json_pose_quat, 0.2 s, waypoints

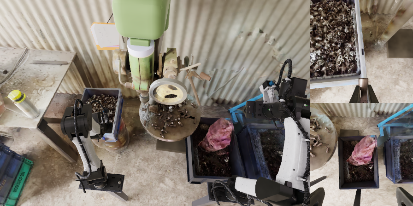R 276 -351 308, 49 2 -87, 0 -100 -2, 94. L 348 378 -81, 61 -2 -79, -4 -100 0, 10. Camera -131 46 929, 55 4 -83, 8 -100 1
{"right": {"position": [0.276, -0.351, 0.308], "rotation": [0.010, -0.967, 0.003, -0.254], "gripper": 0.094}, "left": {"position": [0.348, 0.378, -0.081], "rotation": [0.006, 0.946, -0.017, 0.324], "gripper": 0.010}}

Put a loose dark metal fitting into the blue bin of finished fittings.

{"left": {"position": [0.367, 0.400, -0.092], "rotation": [-0.001, 0.937, 0.004, 0.349], "gripper": 0.000}}
